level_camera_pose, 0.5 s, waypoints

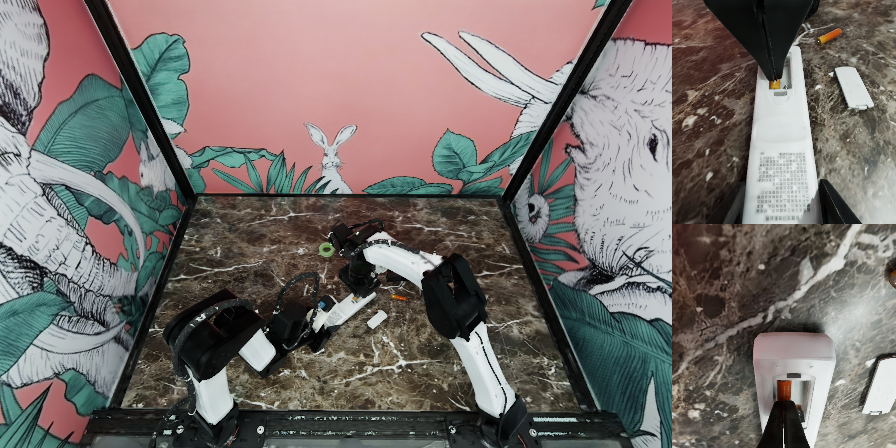R 61 869 457, -1 100 -3, 65 -1 -76, 0. L -16 887 382, 65 54 54, 64 1 -77, 48. Camera 903, 0 77 63, 100 0 0
R515717364499600497565499424000 L496722346565554554564501423048

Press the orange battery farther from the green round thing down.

R516709364501600497573497431000 L495723345563556553564500423004
